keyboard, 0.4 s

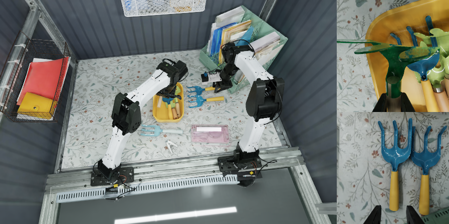R 228 798 546, -28 96 -6, -12 2 99, 30. L -50 816 527, -25 94 25, 94 29 -16, 16. Camera 922, -2 89 46, 100 2 0

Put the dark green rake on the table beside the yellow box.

R> a80 r2 s36 e25 j1 L> a51 r21 w10 i2 q6 l8 x16
